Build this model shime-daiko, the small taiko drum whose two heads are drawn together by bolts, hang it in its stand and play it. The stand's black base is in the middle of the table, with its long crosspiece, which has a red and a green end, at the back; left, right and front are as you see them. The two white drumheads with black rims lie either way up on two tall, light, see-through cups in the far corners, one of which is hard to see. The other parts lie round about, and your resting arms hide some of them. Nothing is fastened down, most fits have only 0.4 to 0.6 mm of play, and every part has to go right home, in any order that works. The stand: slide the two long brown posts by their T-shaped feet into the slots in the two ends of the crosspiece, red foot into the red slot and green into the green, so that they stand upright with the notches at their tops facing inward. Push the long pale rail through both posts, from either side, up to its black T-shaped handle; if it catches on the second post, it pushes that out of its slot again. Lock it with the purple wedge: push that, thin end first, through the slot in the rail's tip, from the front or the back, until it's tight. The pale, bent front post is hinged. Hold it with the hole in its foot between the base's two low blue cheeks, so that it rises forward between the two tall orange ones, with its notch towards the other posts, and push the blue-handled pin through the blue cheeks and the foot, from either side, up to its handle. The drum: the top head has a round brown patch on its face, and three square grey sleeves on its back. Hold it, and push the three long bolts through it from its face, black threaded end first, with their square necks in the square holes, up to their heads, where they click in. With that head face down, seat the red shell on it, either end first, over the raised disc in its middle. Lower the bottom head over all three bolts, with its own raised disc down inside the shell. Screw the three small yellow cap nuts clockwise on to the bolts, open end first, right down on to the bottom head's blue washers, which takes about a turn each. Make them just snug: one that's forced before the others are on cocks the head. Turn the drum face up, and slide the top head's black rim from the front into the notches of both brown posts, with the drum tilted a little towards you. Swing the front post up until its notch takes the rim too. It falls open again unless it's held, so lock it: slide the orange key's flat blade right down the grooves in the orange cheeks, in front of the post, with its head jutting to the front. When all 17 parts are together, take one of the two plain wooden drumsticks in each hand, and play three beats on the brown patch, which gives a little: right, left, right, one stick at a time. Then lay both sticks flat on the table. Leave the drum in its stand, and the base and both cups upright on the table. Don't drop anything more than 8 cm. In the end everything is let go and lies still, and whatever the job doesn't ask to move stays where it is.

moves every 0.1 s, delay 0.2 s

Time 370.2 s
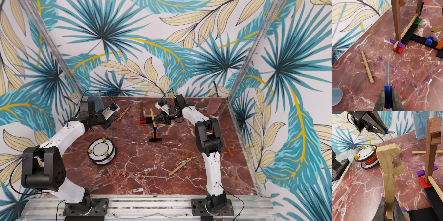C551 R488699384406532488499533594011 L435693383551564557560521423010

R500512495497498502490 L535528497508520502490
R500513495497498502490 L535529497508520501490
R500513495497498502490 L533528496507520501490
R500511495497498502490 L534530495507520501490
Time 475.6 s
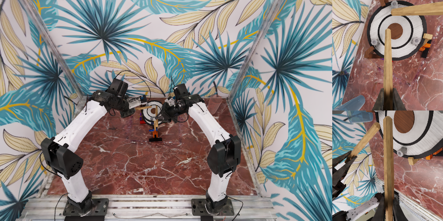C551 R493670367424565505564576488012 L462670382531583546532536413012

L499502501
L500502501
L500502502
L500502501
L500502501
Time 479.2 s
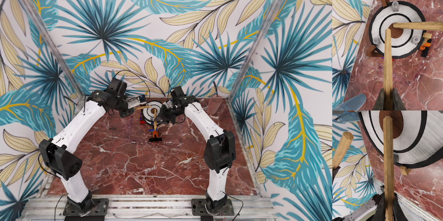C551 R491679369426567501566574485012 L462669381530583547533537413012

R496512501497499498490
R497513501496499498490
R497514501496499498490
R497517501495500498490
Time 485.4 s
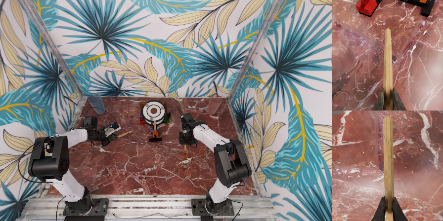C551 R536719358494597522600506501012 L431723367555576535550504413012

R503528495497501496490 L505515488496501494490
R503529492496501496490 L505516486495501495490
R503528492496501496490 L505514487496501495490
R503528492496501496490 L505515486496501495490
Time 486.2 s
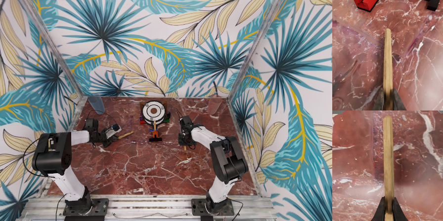C551 R536725361497597525600503501012 L431728369556574537550505413012

R503523490495501497490 L505511484495501495490
R504520490495501497490 L505508484495501495490
R504519490495501497490 L505507484495501495490
R504519489495501497490 L505508484494501495490
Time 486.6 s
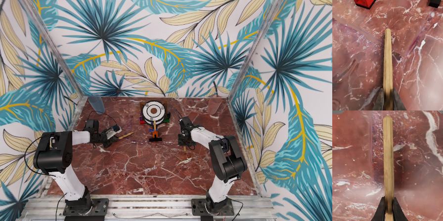C551 R536727361497597525600503501012 L431730369556574537550505413012

R504519489495501497490 L505508483494501495490
R504516489496501497490 L504507486495500496490
R502509493498500498490 L503504490496500497490
R500503498 L502501495
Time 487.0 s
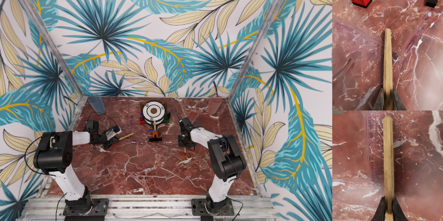C551 R537730359498597523600502500012 L431731367558573535549503413012

L501500497
L500501498
L500501498
hold
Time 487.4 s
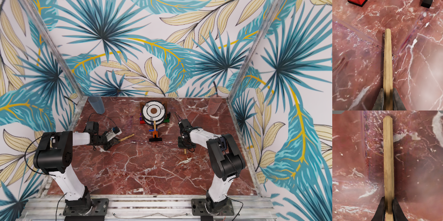C551 R537732358499598522600501500012 L432731365560573534549500413012

hold
hold
R500500499499500500524 L499500499500500501524
R500500499499500500524 L500501499500500501524
R500500499499500500520 L499500499500500501520
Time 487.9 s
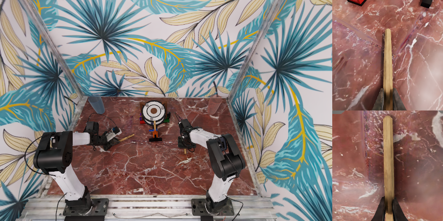C551 R537732358499598522600500500014 L432732365560573533549499413014

L499500500
hold
hold
hold
hold
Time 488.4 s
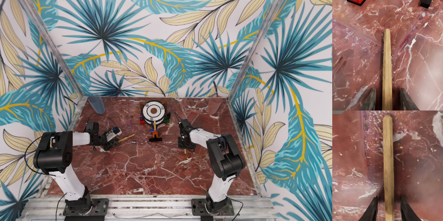C551 R537732358500598522600500500035 L432732365560573533549499413035

R499486500 L495489498
R499474498 L490477496
R500459495506495501540 L486463494504499495540
R501446492513490502540 L484451495510499488540
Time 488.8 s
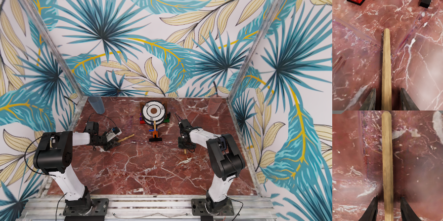C551 R537732357500598520600500500035 L432731364560573532549498413035

R504439488517487502539 L486445495514499482539
R506444484517484501519 L491445491514501478519
R507450483516483500510 L495445490515502476510
R507452483516482499500 L496443490516503475500
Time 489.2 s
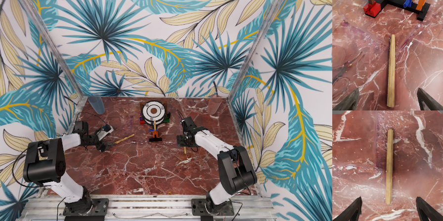C551 R538716355496595532600502507088 L424719362563566541555500416087

R504468488512486499500 L501456492513503481500
R502483494507490499500 L506470495509504487500
R500497497502494499500 L509482497506505492500
R500502498500496500500 L507487499505504495500
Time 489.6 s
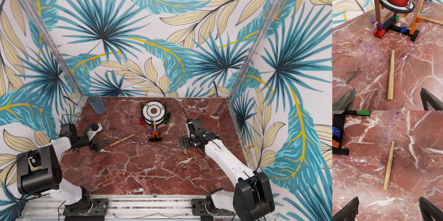C551 R539702351491589545598500521093 L420707360572548549557499418092

L506489500504504496500
L505490500504503497500
L504491500503502498500
R499498502 L502493501503502499500
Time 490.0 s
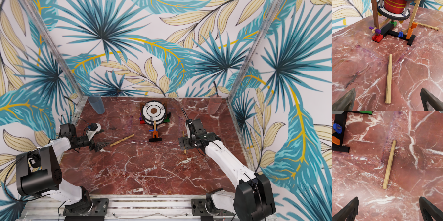C551 R539702350490589545597499524093 L421705360575544549555498417092

R499496503 L501495501
R499496503 L500497502
R499496503 L500498502
R499496502 L499498502
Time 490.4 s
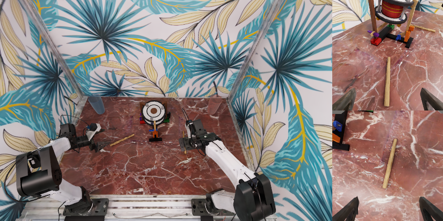C551 R539703350489589544597499525093 L422704359577542548554499416092

R500497501 L499498503
L499498503
L499499502
hold
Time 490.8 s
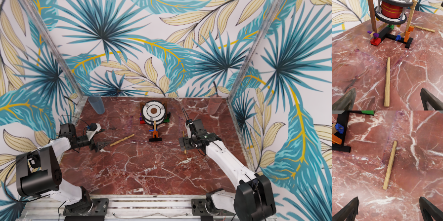C551 R539702350489588545597499525093 L422703359577542548553499415092

hold
hold
hold
hold
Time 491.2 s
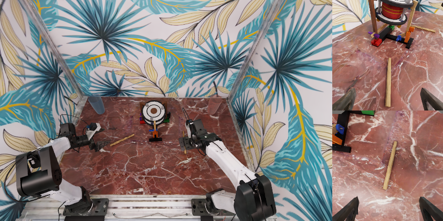C551 R539702351489588545597499525093 L422703360577541548553500415092

hold
hold
hold
hold
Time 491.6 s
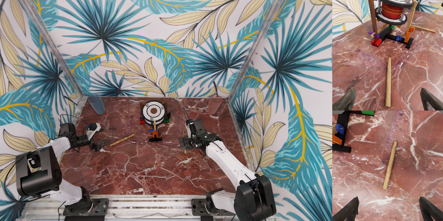C551 R539702351489588546597499525093 L422703360577541548553500415092

hold
hold
hold
hold
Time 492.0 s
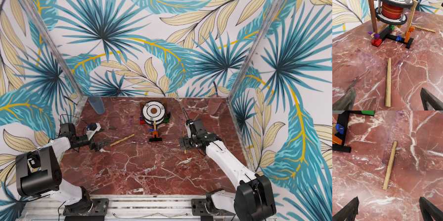C551 R539702351489588546597499525093 L422703360577541548553500415092

done
